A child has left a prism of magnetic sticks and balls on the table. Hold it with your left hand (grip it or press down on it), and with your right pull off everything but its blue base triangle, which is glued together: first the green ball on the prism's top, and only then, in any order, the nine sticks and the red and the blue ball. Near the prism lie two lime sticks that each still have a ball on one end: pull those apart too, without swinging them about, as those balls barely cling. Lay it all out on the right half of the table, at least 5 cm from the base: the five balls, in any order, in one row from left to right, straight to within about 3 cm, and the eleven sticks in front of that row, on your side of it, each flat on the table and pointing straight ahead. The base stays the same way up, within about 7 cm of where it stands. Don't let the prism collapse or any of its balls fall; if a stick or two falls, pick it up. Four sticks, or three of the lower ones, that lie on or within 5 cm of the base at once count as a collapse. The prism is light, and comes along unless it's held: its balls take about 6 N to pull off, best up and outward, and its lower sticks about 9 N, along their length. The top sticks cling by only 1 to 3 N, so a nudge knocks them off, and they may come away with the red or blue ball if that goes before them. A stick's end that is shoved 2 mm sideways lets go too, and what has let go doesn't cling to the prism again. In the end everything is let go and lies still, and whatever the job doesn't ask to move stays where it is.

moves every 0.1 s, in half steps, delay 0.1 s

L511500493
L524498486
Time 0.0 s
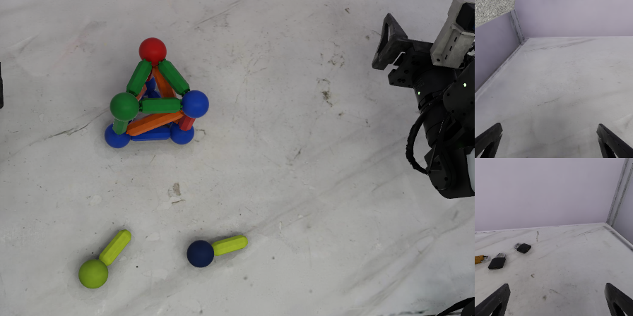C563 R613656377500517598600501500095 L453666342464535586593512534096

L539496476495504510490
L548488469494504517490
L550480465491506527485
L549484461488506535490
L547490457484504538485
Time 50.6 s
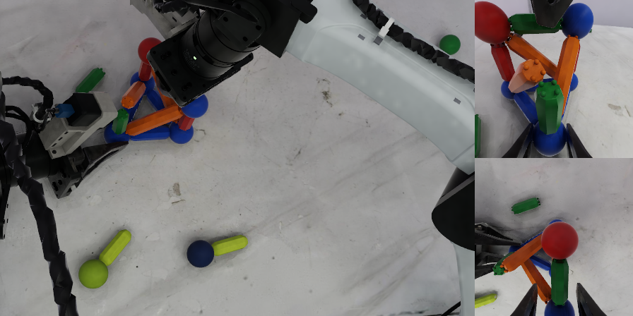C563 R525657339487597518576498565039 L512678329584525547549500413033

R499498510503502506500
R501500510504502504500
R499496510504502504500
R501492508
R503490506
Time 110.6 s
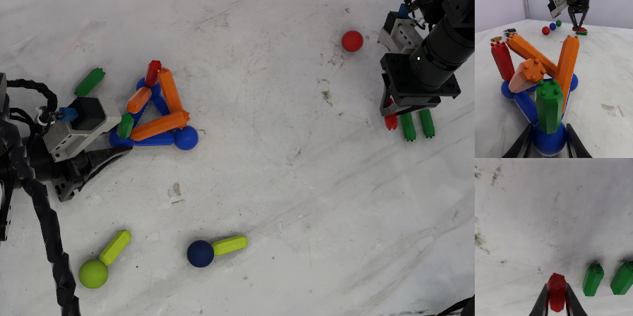C563 R608676349501599488599501513017 L513678327586525545546499411033

R514526481492504495490 L491502507
R514530479490504495490 L491502507
R514530479490502495490 L491502507
R512524481492502495490 L493502507
R512518481492502497490 L493502507
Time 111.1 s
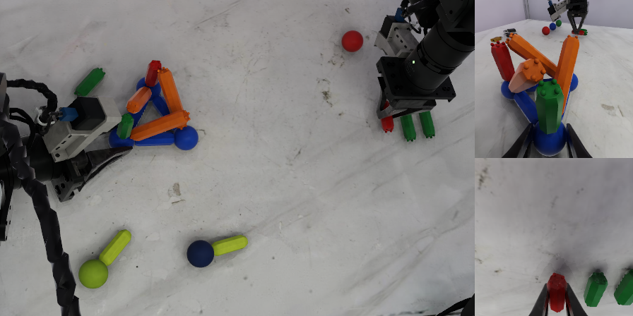C563 R609679349502599488599500512017 L513678327586525545546499411033

R512512481492502497490 L491502507
R512510481492502497490 L491502507
R512510479490502497490 L491502507
R513508477490502497490 L491502507
R510508479492502497490 L491502507
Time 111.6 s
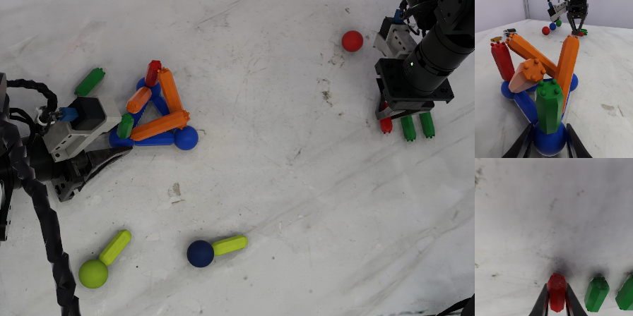C563 R609681349502599488599500512017 L513678327586525545546499411033

R508504483492502497490 L491502507
R505500489 L491502507
R505500492 L491502507
R502500496 L491502507
L493502507
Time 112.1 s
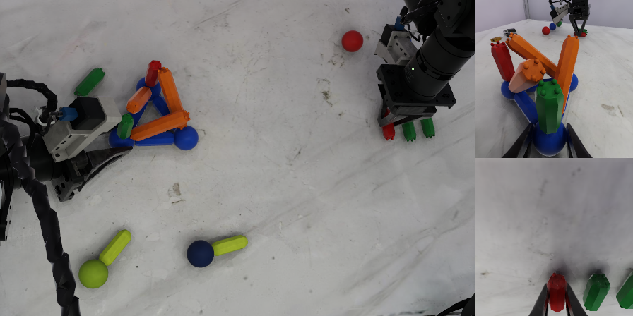C563 R610681347503599484599499511017 L513678327586525545546499411033

L491502507
L491502507
L491502507
L491502507
R500500500 L491502507
R500498502502498500514 L491502507
R500500502502498500514 L491502507
R500500500502498500512 L491502507
L491502507
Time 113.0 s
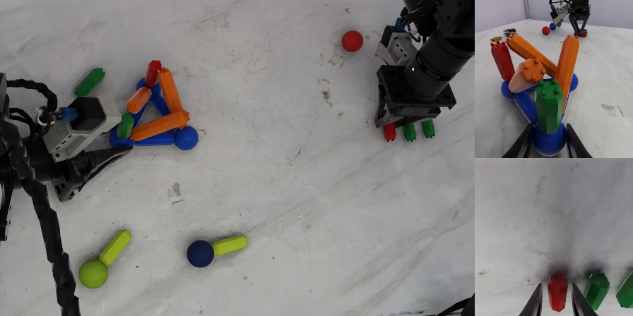C563 R610681346503599484599499511029 L513678327586525545546499411033

L491502507
R500498504 L491502507
R499488506 L491502507
R500478504 L491502507
R500456504 L491502507
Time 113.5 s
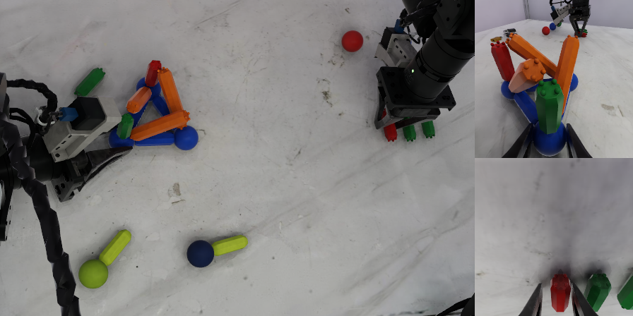C563 R610682346503599483599499511029 L513678327586525545546499411033

R500434504 L491502507
R480420502 L491502507
R462414496508498501500 L491502507
R443420486514494500500 L491502507
R424428480520490500500 L491502507
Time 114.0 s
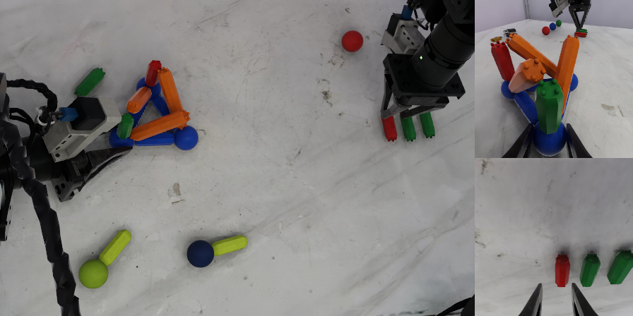C563 R608674347503599485599498512029 L513678327586525545546499411033

R420434481524490501500 L491502507
R421442483526492501500 L491502507
R423448486528494499500 L491502507
R421450489530494499500 L491502507
R446460496524498501500 L491502507
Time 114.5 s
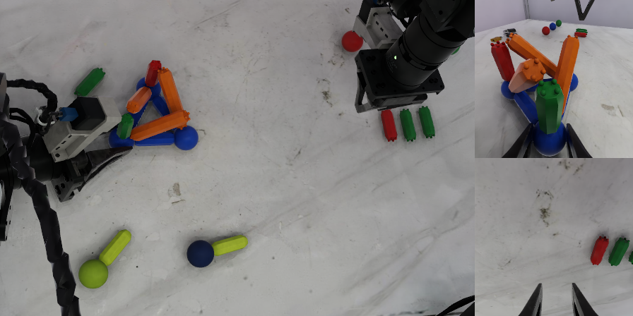C563 R592664342505600498597495523029 L513678327586525545546499411033

R446458500526498503500 L491502507
R440456499528496503500 L491502507
R426448500532494501500 L491502507
R437452501528494505500 L491502507
R435450505530496505500 L491502507
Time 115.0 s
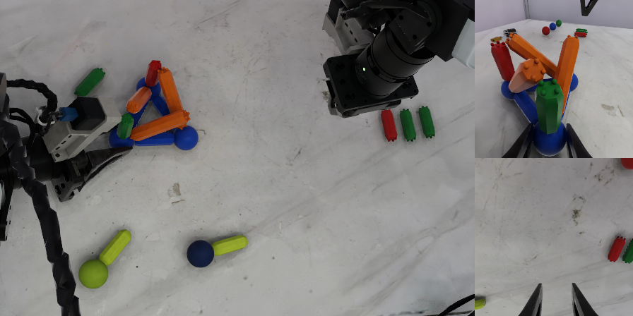C563 R580660338507599509595490530029 L513678327586525545546499411033

R431448509531498507500 L493502507
R415442507538494506500 L491502507
R429450508531496509500 L491502507
R430456511531496509505 L491502507
R426460510531498507505 L491502507
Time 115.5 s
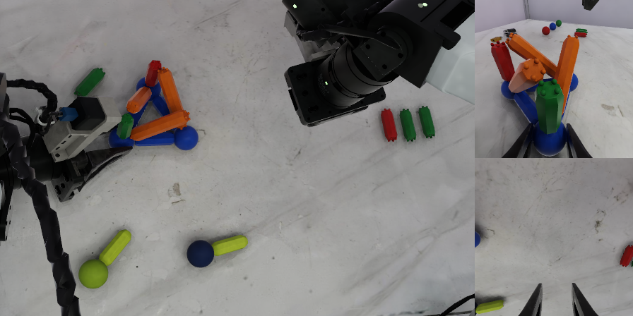C563 R567655336506597522592486536030 L513678327586525545546499411033

R410458510537496508500 L491502507
R423466508529496509500 L491502507
R424480510527496507500 L491502507
R422486510530496505500 L491502507
R404482510534494506500 L491502507
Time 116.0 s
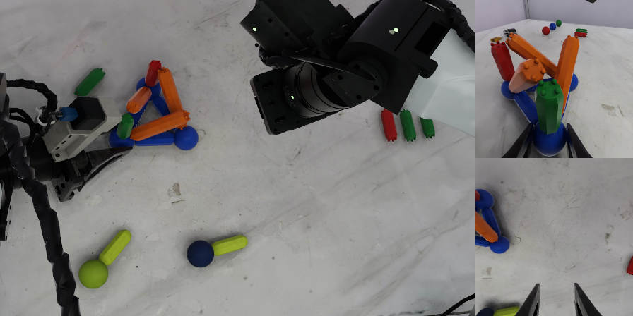C563 R555652334504594535590481540034 L513678327586525545546499411033

R419480507529496507500 L491502507
R418478511529496509500 L491502507
R418476513531498509500 L491502507
R402476511535494510500 L491502507
R419480507529496509500 L491502507
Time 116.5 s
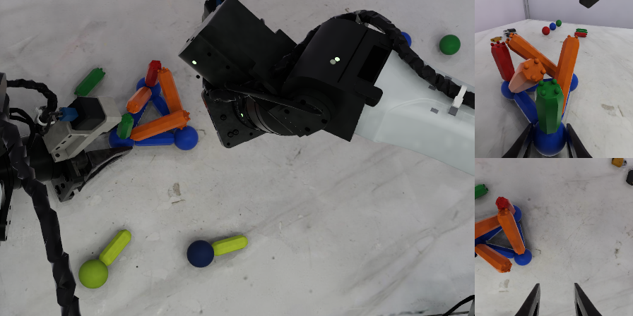C563 R541652332502588547586475544034 L513678327586525545546499411033

R428488512521500510500 L491502507
R437492523515504510500 L491502507
R435494525513506511500 L491502507
R442498520511506509500 L491502507
R455496511509504509500 L491502507
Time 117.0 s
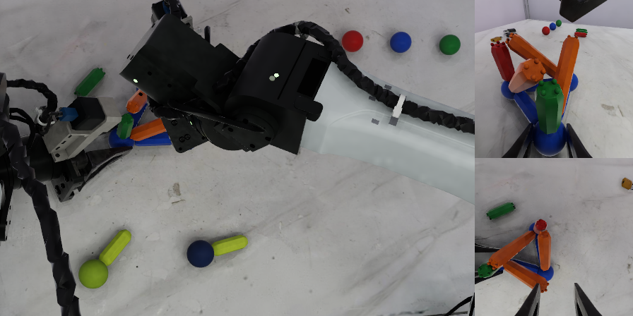C563 R530654333500585553585473544034 L513678327586525545546499411033

R466496512509504507500 L491502507
R476496516509504507500 L491502507
R480496520509504507500 L493502507
R480498522509504509500 L491502507
R481498524509504509500 L491502507
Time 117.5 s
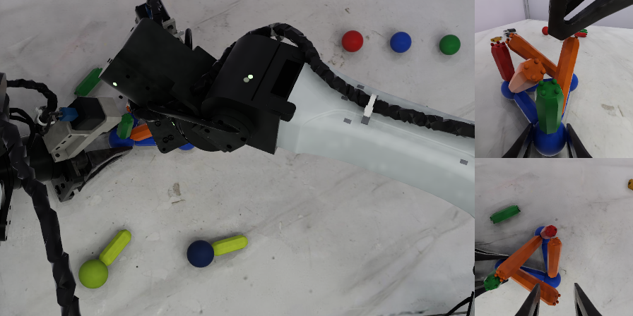C563 R527657334500585553585472544034 L513678327586525545546499411033

R481500526509502509500 L491502507
R483502522507502507500 L491502507
R486502521507502507500 L491502507
R488502517508502505500 L491502507
R489500513508502505500 L493502507
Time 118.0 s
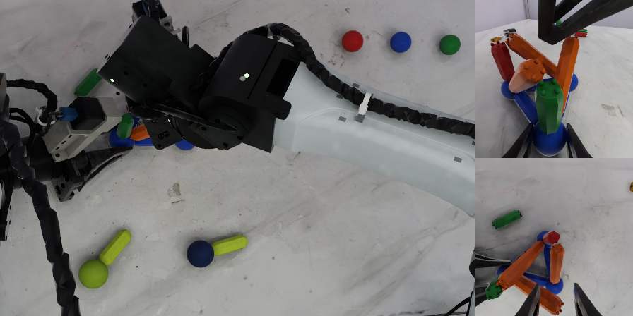C563 R525658335499584554586473544034 L513678327586525545546499411033

R489498513506502505500 L491502507
R491498513506502505500 L491502507
R489498513506502505500 L491502507
R491498511506502505500 L491502507
R493496509506502503500 L493502507
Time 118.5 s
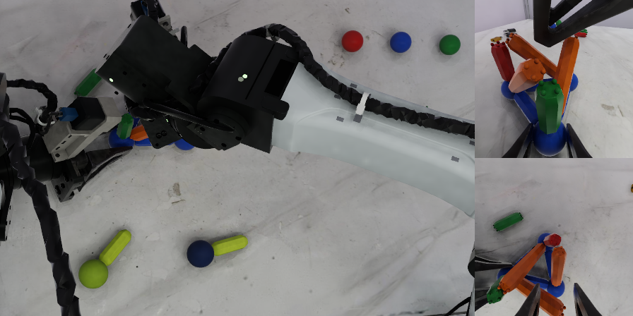C563 R525658336498584555586474544034 L513678327586525545546499411033

R497496506 L491502507
R500496504 L491502507
L491502507
L493502507
L491502507
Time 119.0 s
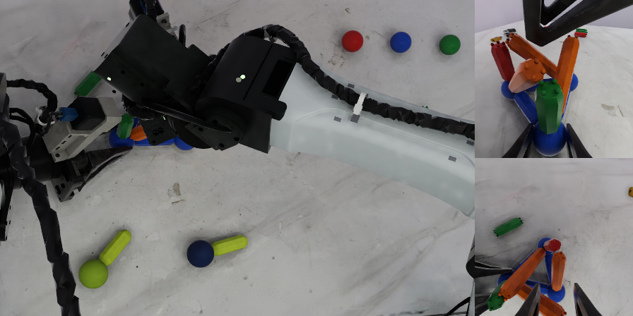C563 R524658337497582557587473542034 L513678327586525545546499411033

R501510506 L491502507
R501520512500504502500 L491502507
R502528516 L491502507
R504532515498506500500 L491502507
R503526508 L493502507
R499520506 L491502507
R497518506 L491502507
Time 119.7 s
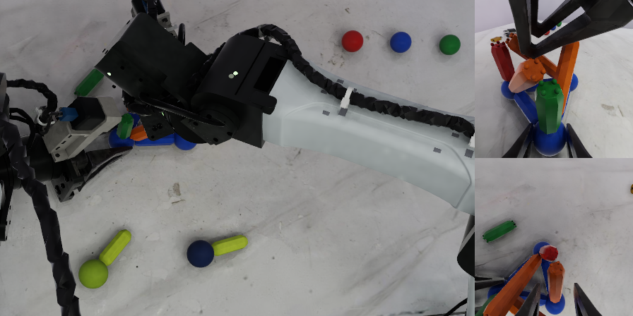C563 R525662340499582557588473540034 L513678327586525545546499411033

R499518508 L493502507
R501522508 L491502507
R501522508 L491502507
R500518504 L491502507
R498512500 L491502507
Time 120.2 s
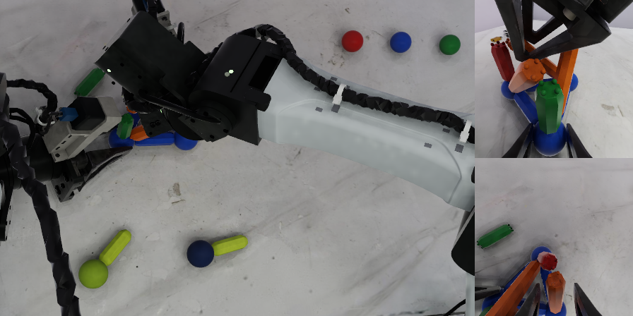C563 R525664342499582557588474539034 L513678327586525545546499411033

R498510496 L493502507
R500508496 L491502507
R500508496 L491502507
R500508496 L491502507
R500506496 L491502507
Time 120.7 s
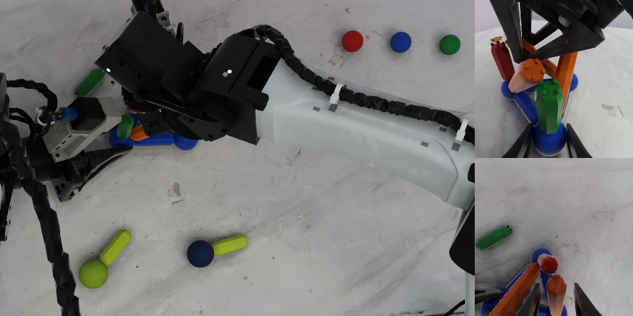C563 R524665342499582557589474539034 L513678327586525545546499411033

R500506496 L491502507
R500506496 L493502507
R498504498 L493502507
L491502507
L491502507
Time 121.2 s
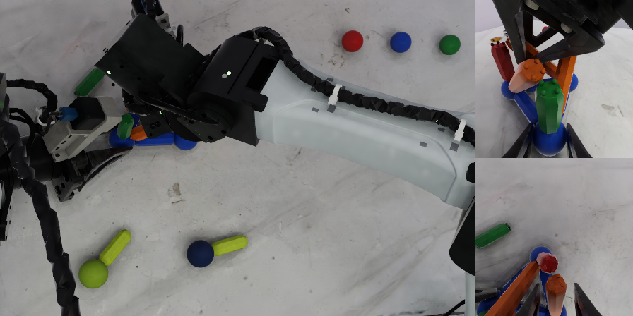C563 R525666342499582557588473539034 L513678327586525545546499411033

L491502507
L491502507
L491502507
R498498500500500502467 L491502507
R498498500502500502467 L491502507
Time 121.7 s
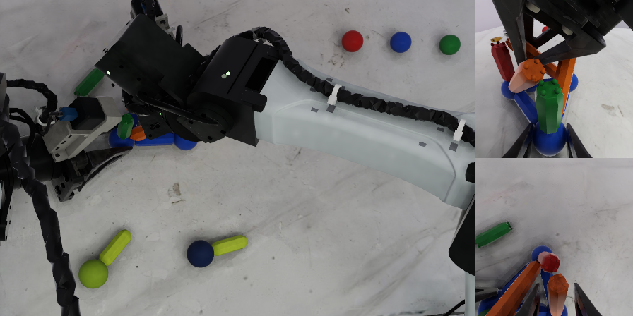C563 R525666342499583556588474540025 L513678327586525545546499411033

R500498500502502502485 L491502507
R500498500502502502484 L493502507
R500498500502500502484 L493502507
R504494504 L491502507
R507494507 L491502507
R511490509 L493502507
R517488512 L491502507
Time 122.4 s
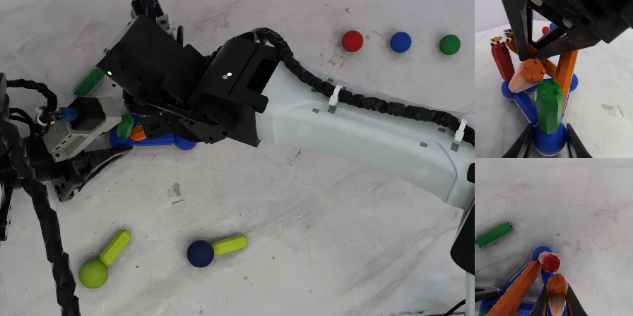C563 R525666341498582557588474540017 L513678327586525545546499411033

R522486517 L491502507
R526484519 L491502507
R532480522 L493502507
R535478526 L491502507
R547462527503504494490 L491502507
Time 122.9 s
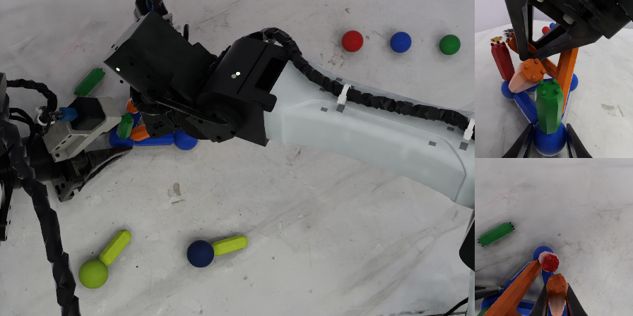C563 R525666342495583555588478541017 L513678327586525545546499411033

R557444530505506492490 L493502507
R587440532495510491490 L491502507
R615436533487514489490 L491502507
R627434532485516486490 L493502507
R642444530484518484490 L493502507
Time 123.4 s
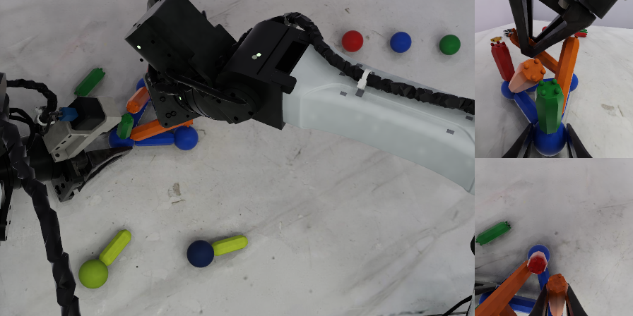C563 R531664345494587548590483540017 L513678327586525545546499411033

R616472503477512489490 L491502507
R598496483469508493490 L491502507
R593502478464506496490 L493502507
R593498482464508500490 L491502507
R596494484466510502490 L491502507
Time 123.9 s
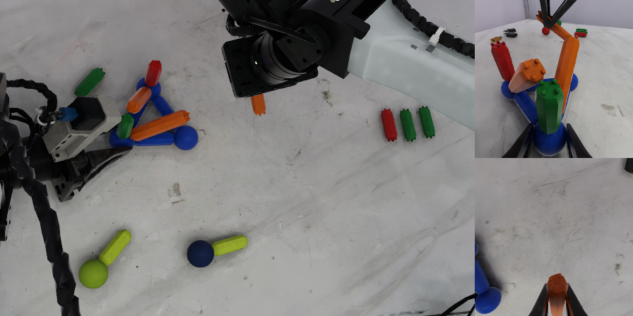C563 R553663350506594535593483531017 L513678327586525545546499411033

R593492482466508502490 L491502507
R589494477463508504490 L493502507
R587496477463506504490 L493502507
R587496475464506502490 L491502507
R587498473462506502490 L491502507
